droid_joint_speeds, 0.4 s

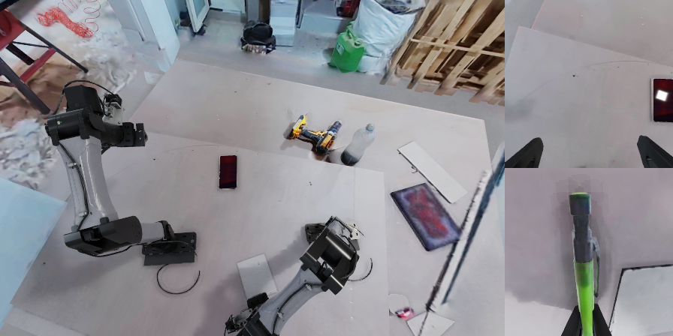R joints 131 121 84 -57 7 24, -230 -19 15, 12 1 -99, 95 28 12, 11. L joints 13 77 100 -84 6 11, 278 361 327, 49 2 -87, 1 -100 -2, 92. Camera -158 -10 910, 46 -1 -89, -7 -100 -2

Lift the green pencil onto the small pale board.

[0.00, 0.00, -0.01, 0.01, 0.00, 0.00, 1.00, 0.00, 0.00, 0.00, 0.00, 0.00, 0.00, 0.00]
